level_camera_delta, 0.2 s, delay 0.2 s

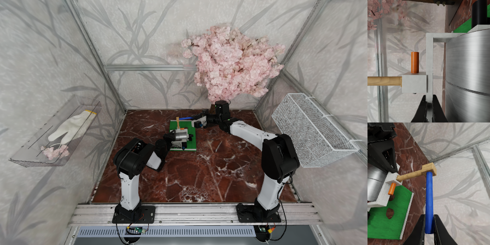R 52 570 512, -87 33 38, -10 -86 51, 10. L -66 683 488, 35 7 93, 1 100 -8, 8. Camera 797, 0 77 64, 100 0 0

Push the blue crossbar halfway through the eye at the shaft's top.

R485500497500499500490 L500500500500500500492
